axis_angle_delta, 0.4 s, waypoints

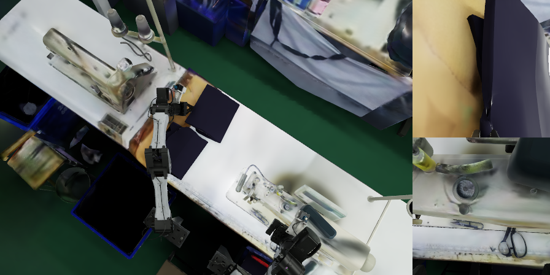R 276 -215 301, 44 3 -90, 4 -100 -2, 95. L 543 405 46, 63 -45 -64, 12 -76 64, 9. Camera 172 77 1389, 21 13 -97, 55 -84 0

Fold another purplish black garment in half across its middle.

right position: 0.0 0.0 0.0; gripper: 9.5
left position: 0.3 0.7 -0.5; rotation: 0.70 -0.71 0.01 2.5; gripper: 0.0
